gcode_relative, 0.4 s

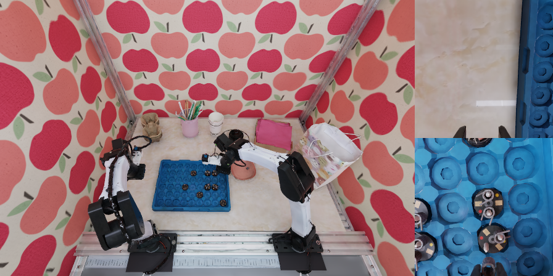R 318 20 57, 4 32 -95, 99 -16 -1, 11. L 258 395 113, 24 0 -97, -2 -100 0, 26. Camera -128 80 875, 63 0 -78, 0 -100 0

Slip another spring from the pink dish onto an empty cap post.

T1 G91 G1 X-0.8 Y0.5 Z-3.3 A0.0 B0.0 C0.0 S3.4
T2 G91 G1 X0.0 Y0.0 Z0.0 A0.0 B0.0 C0.0 S26.2
